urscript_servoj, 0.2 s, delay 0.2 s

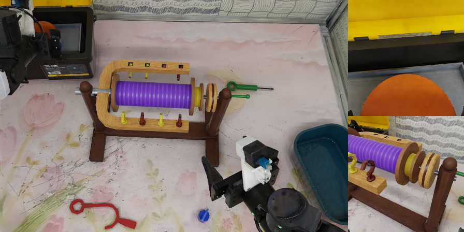R joints 54 28 27 -15 28 7, 209 -144 233, 86 43 -26, 44 -90 0, 88. L joints -1 110 78 1 0 1, 558 300 148, 84 -3 -54, -3 -100 0, 87. Camera -3 -11 843, 43 -4 -90, -1 -100 4
servoj([0.9473, 0.4835, 0.4676, -0.2600, 0.4809, 0.1178]) # right
rq_move(0) # right
servoj([-0.0161, 1.9257, 1.3534, 0.0204, 0.0058, 0.0249]) # left
rq_move(2) # left

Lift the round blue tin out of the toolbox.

servoj([-0.0165, 1.9556, 1.3566, 0.0373, 0.0034, 0.0301]) # left
rq_move(0) # left
